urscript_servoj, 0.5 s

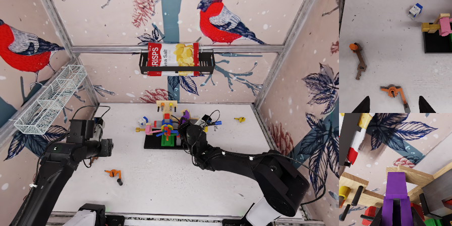R joints 43 93 49 35 30 61, 401 -50 211, 96 22 -15, 0 -57 -82, 30. L joints -3 53 59 -58 -2 -3, 248 294 218, 61 0 -79, 0 -100 0, 60. Camera -120 -6 802, 70 4 -72, 3 -100 -2
servoj([0.7505, 1.6182, 0.8467, 0.6029, 0.5164, 1.0600]) # right
rq_move(172) # right
servoj([-0.0512, 0.9289, 1.0360, -1.0156, -0.0351, -0.0544]) # left
rq_move(89) # left

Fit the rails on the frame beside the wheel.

servoj([0.7478, 1.6312, 0.8565, 0.6123, 0.5219, 1.0565]) # right
rq_move(202) # right
rq_move(88) # left
